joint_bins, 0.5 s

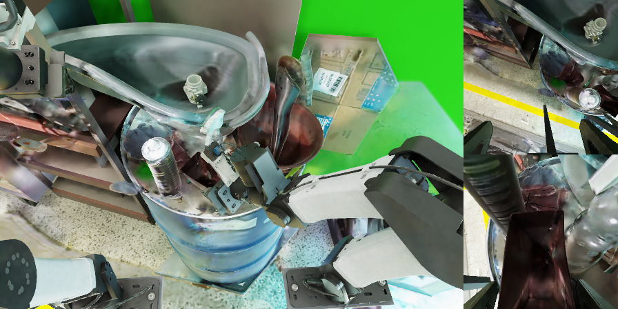R joints 43 81 19 23 -4 -3, 237 4 95, 52 57 -63, 73 -68 -1, 80. L joints 14 77 99 -83 6 12, 278 279 372, 50 1 -86, 0 -100 -1, 92. Camera -99 -15 715, 55 -3 -83, -6 -100 -1

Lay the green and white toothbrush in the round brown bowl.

128 129 128 129 128 128 186 128 128 128 128 128 128 255
